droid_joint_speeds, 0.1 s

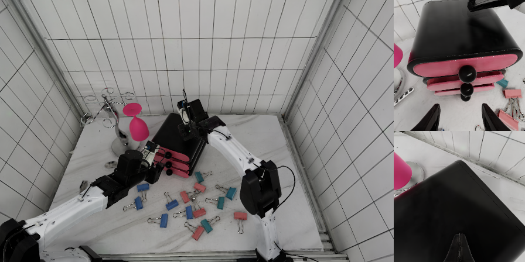R joints 30 119 113 -40 0 0, 485 -16 206, 59 36 -72, 51 -86 -1, 0. L joints -33 75 47 -6 -4 -1, 339 96 170, 72 -40 -56, -49 -87 -1, 53. Camera -115 -57 901, 65 -1 -76, -1 -100 0

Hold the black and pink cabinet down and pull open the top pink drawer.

[0.00, 0.00, -0.01, 0.00, 0.00, 0.00, 1.00, 0.01, -0.02, -0.02, 0.00, 0.01, 0.00, 0.41]
